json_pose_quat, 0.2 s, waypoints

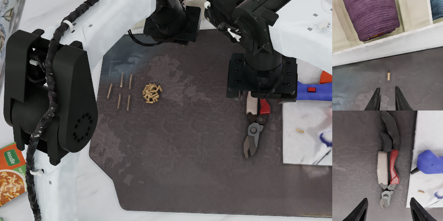R 314 -18 75, 1 1 -100, -8 -100 -1, 64. L 467 141 45, 24 -4 -97, -19 -98 -1, 21. Camera 10 11 719, 39 20 -90, 7 -98 -18
{"right": {"position": [0.314, -0.018, 0.075], "rotation": [0.007, -0.999, 0.038, -0.003], "gripper": 0.064}, "left": {"position": [0.467, 0.141, 0.045], "rotation": [0.006, 0.988, -0.096, 0.124], "gripper": 0.021}}

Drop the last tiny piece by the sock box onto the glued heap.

{"right": {"position": [0.314, -0.018, 0.076], "rotation": [0.006, -0.999, 0.038, -0.002], "gripper": 0.065}, "left": {"position": [0.469, 0.139, 0.044], "rotation": [0.013, 0.987, -0.099, 0.129], "gripper": 0.022}}
